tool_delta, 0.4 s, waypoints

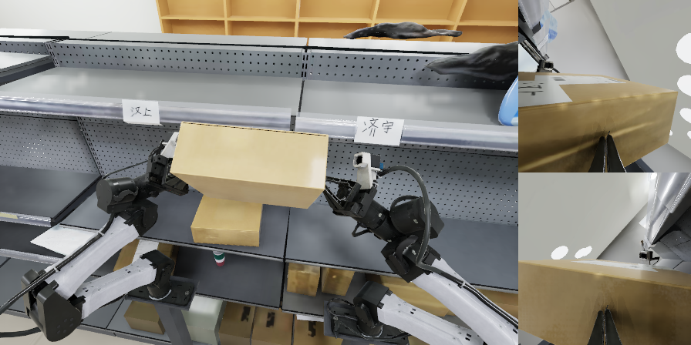R 128 331 429, -82 -53 23, -23 66 72, 0. L -139 322 466, 83 -52 -22, -56 -73 -39, 0. Camera 791, 0 59 81, 100 0 0

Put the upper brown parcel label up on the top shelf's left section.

R530430571510486465500 L539572559496486534500
